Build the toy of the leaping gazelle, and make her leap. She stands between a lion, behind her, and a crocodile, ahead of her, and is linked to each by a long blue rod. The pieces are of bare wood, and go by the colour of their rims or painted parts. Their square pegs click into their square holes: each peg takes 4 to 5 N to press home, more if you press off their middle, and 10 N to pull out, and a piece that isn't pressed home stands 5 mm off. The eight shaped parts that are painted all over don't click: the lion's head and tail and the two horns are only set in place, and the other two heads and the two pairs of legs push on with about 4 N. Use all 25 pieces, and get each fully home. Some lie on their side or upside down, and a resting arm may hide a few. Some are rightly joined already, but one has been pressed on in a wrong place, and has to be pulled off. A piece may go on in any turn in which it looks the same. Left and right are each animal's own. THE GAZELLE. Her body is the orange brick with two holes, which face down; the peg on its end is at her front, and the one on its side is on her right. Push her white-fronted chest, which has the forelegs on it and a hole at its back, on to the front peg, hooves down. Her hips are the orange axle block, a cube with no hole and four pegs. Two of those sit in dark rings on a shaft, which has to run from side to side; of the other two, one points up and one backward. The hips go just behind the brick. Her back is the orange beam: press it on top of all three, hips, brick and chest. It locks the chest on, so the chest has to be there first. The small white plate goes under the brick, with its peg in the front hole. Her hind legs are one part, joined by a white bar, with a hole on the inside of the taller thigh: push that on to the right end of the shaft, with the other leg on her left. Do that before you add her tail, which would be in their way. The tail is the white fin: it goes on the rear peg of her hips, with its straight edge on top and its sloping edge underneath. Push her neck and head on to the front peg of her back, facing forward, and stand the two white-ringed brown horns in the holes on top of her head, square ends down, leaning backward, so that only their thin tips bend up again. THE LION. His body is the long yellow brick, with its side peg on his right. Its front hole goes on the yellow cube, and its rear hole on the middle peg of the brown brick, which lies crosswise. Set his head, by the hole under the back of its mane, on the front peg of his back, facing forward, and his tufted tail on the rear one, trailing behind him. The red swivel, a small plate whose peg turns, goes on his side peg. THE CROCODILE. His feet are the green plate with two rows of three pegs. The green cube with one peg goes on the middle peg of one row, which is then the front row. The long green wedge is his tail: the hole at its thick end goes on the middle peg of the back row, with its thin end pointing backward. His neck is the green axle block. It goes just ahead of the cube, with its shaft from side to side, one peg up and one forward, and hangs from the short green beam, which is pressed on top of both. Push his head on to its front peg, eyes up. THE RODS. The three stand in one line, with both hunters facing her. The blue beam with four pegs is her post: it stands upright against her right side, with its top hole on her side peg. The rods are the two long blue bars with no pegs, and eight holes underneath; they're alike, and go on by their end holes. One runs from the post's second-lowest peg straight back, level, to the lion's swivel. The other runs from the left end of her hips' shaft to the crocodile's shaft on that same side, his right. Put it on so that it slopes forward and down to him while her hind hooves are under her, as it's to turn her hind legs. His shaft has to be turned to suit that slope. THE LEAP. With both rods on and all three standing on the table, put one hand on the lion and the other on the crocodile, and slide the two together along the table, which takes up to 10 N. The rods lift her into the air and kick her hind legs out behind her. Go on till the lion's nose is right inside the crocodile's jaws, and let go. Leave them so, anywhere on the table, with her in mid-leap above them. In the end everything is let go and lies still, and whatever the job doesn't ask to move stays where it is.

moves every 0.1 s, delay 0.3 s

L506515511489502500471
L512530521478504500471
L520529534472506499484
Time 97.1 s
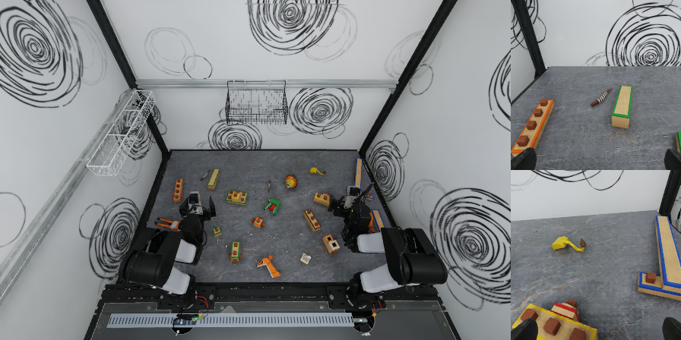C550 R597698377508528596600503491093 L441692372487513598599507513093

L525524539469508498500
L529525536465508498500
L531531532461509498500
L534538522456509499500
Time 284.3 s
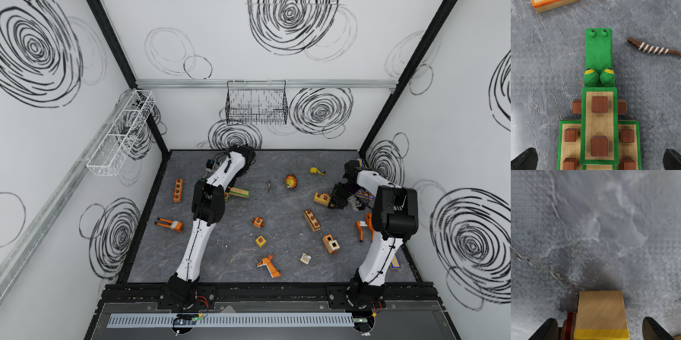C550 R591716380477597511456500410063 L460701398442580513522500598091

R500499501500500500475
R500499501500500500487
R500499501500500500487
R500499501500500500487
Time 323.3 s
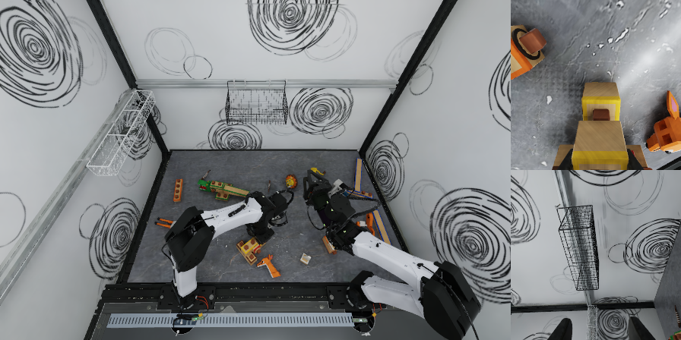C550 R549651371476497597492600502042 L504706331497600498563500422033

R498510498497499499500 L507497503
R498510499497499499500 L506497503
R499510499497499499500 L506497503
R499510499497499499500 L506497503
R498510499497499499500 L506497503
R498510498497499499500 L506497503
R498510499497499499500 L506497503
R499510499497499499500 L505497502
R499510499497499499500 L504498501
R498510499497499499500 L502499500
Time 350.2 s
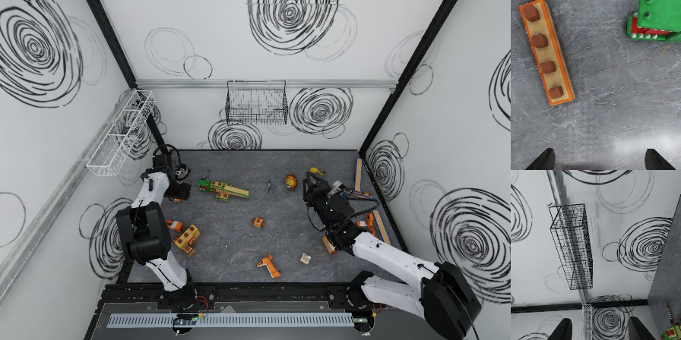C550 R549653371475500597493600498042 L416699382498594534599506491065

L477504537513490498500
L485504528509494499500
L491497520507497500500
L493491517507498500500
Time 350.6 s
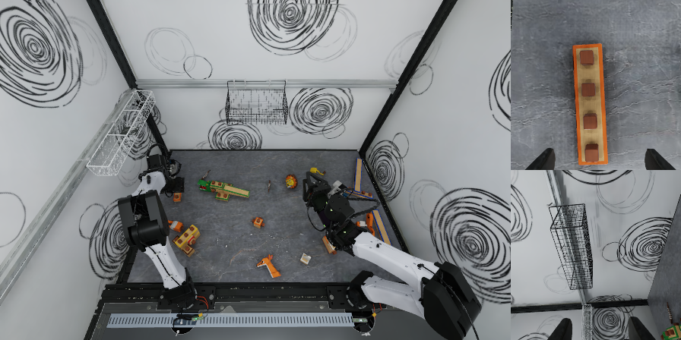C550 R549653371475500597493600498042 L406707394495590544600502508065

L494487514507498500500
L495486513507498500500
L495487512506498500500
L495487511505498500500
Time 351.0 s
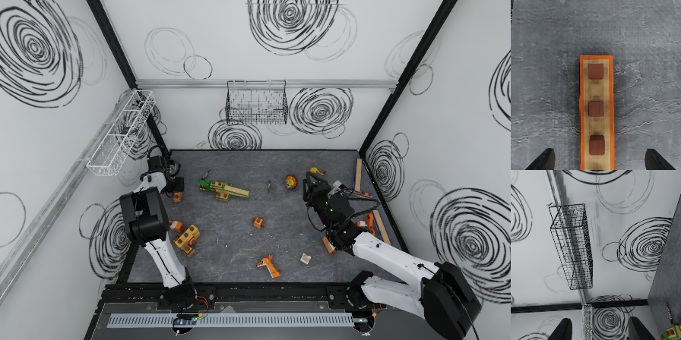C550 R549653371475500597493600498042 L406709396494589545600501510065

L495488511505498500500
L495488510505498500500
L495488510505498500500
L495488510505499500500
L495488510505499501500
L495488510505499501500
L495488510505499501500
L495488510505499501500
L495488510505498501500
L496489509504499500500
L496491507503499500500
L497494504
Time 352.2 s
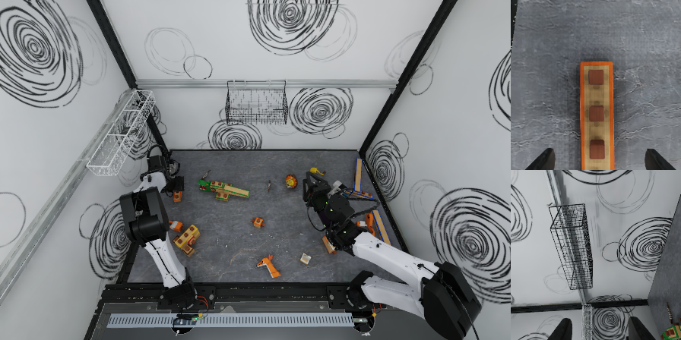C550 R549653371475500597493600498042 L405708398494588547599501510066

L498496502
L499497502
L499497502
L499497502
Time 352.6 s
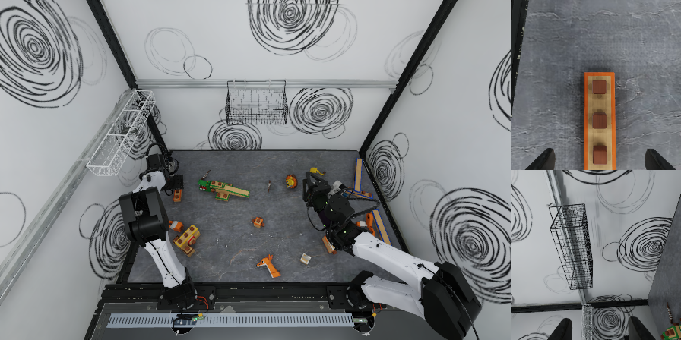C550 R549653371475500597493600498042 L405707399494587549599501511066

L499497502
L499497502
L499497502
L499498501
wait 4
L502508504
L503515508
L502521511
L502522512
L501517513
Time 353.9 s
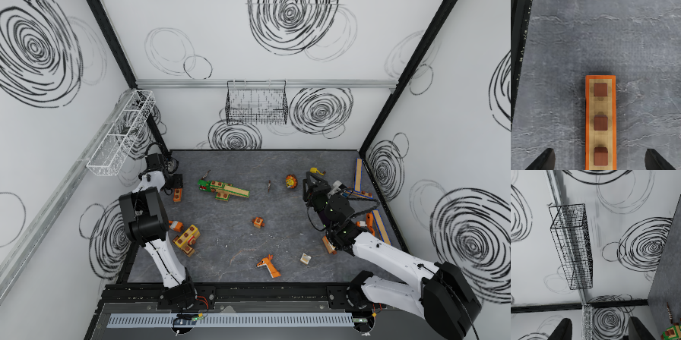C550 R549653371475500597493600498042 L404707400494587549599501511066

L501510513
L501506513503501502500
L502506511
L503508509
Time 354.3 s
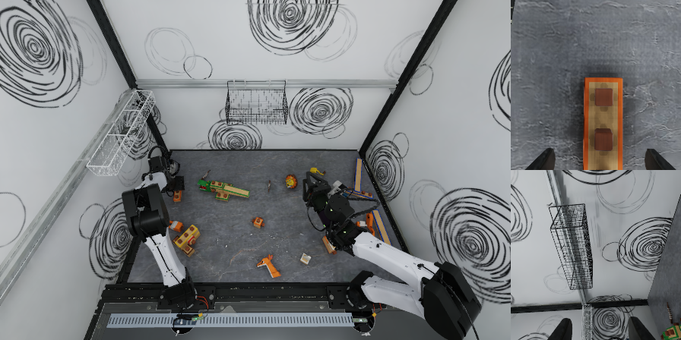C550 R549653371475500597493600498042 L404714401494588547599500512066

L504510508
L505511508
L505508508
L505505507
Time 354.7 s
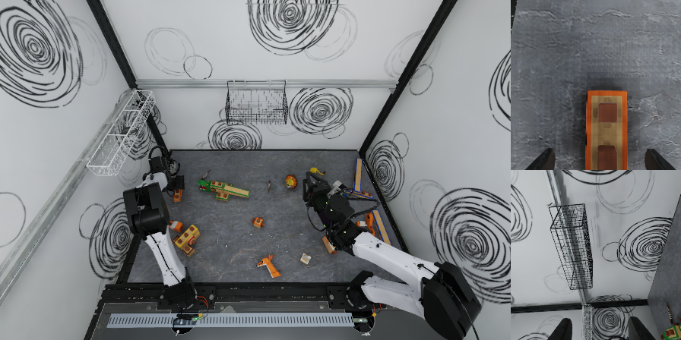C550 R549653371475500597493600498042 L403715404494587549599500512066

L504502506
L504501505
L504501504
L505502503
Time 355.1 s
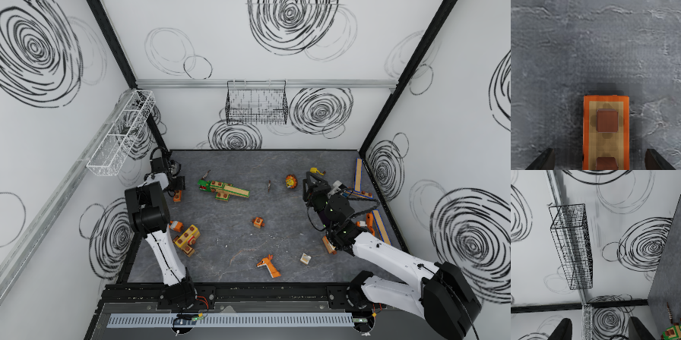C550 R549653371475500597493600498042 L403718405494587549599500512066

L505502503
L505502503
L505502503
L505502503
L505502503
L504502502
L502502501
L499502500
L498502499
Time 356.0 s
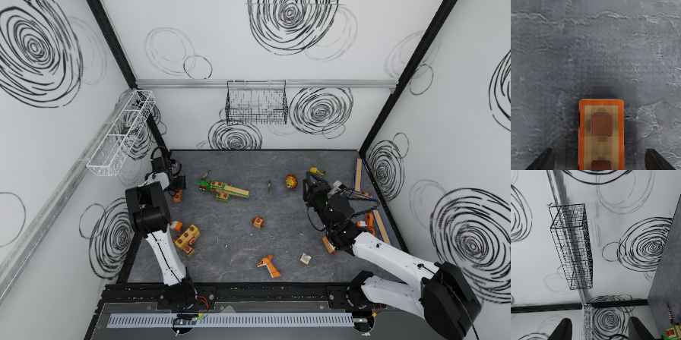C550 R549653371475500597493600498042 L404717406494586550599500511066

L498502499
L499502499
L499502499
L498502499
L499502499
L499502499
L499502499
L499502499
L499502499
L499502499
hold
L499501499499499500460
L499500499500499500460
L500500500500500500471
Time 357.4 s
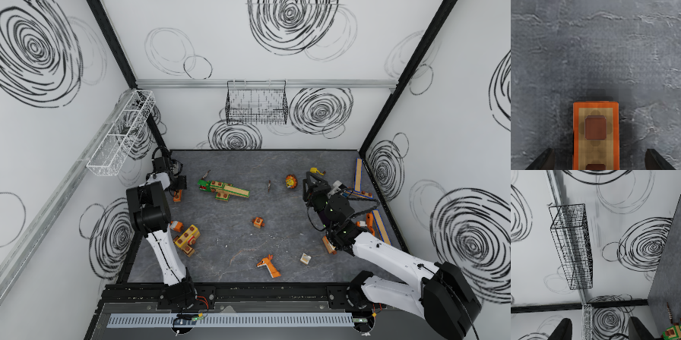C550 R549653371475500597493600498042 L405718406494586550599500511066

L500500500500500500487
L500500500500500500488
L500500500500500500488
hold
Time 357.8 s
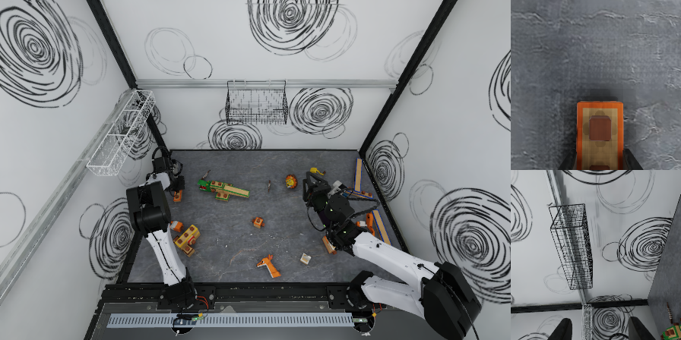C550 R549653371475500597493600498042 L404718406494587550599501511032

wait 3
L501493497498500499490
L502486494497500499490
L506474493497500499490
L510465493497500499490
L523453494498501499490
L535442496499503500490
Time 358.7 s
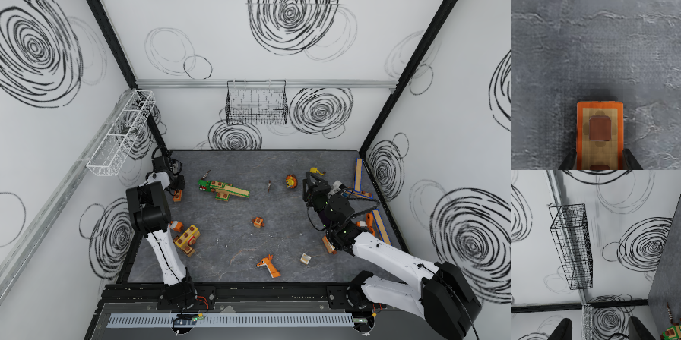C550 R549653371475500597493600498042 L404717406494588548599500511032

L546435497501504500490
L551435495502504500490
L549449492502504500490
L544463489501503500490
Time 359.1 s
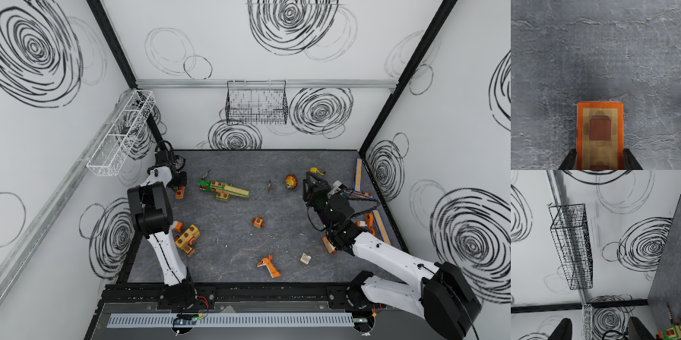C550 R549653371475500597493600498042 L414706406496589546600500508032

L538473489501502500490
L537480487501502500490
L539484485501502500490
L541487483501503500490
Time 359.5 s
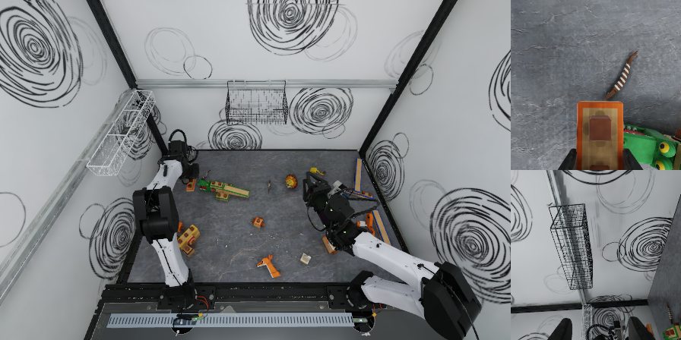C550 R549653371475500597493600498042 L430695406499588548600500501032

L527489486
L525490485501501500490
L527491483501502501490
L533491479502502501490
